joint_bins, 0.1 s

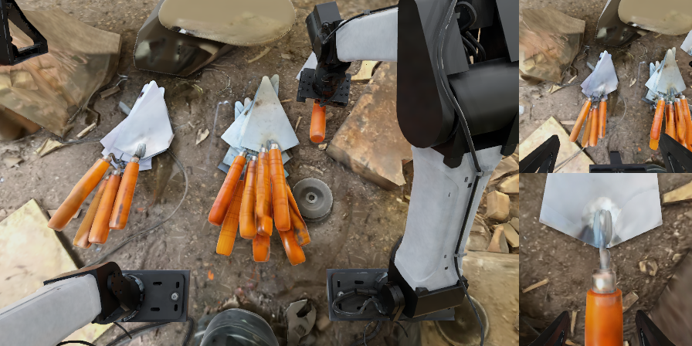R joints 12 131 81 -32 5 22, 425 -149 52, 16 -5 -99, -19 -98 2, 64. L joints 13 77 97 -85 7 11, 272 271 423, 44 -2 -90, 0 -100 2, 95. Camera 59 -4 667, 29 0 -96, -1 -100 0

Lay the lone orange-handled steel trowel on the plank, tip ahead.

128 128 128 128 129 128 171 128 128 128 128 128 128 255
